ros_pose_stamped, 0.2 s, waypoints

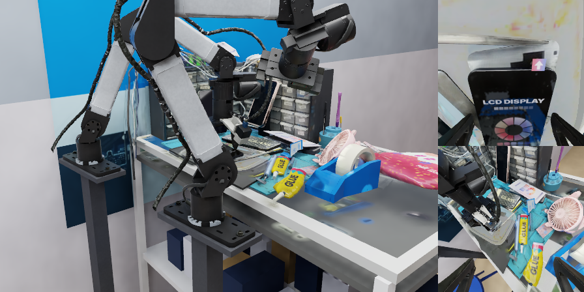R 251 -218 242, 55 58 -60, 58 -78 -22, 92. L 306 32 28, 0 2 -100, -98 18 0, 88. Camera -499 -768 405, 67 68 -31, 71 -70 0
right_pose: {position: {x: 0.2511, y: -0.2180, z: 0.2417}, orientation: {x: -0.864, y: -0.234, z: -0.381, w: 0.230}}
right_gripper: {position: 0.0921}
left_pose: {position: {x: 0.3057, y: 0.0322, z: 0.0280}, orientation: {x: -0.642, y: 0.767, z: 0.007, w: 0.008}}
left_gripper: {position: 0.0878}

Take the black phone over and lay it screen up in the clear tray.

right_pose: {position: {x: 0.2510, y: -0.2180, z: 0.2416}, orientation: {x: -0.865, y: -0.233, z: -0.380, w: 0.231}}
right_gripper: {position: 0.0929}
left_pose: {position: {x: 0.3062, y: 0.0316, z: 0.0755}, orientation: {x: -0.642, y: 0.767, z: 0.002, w: 0.008}}
left_gripper: {position: 0.0885}
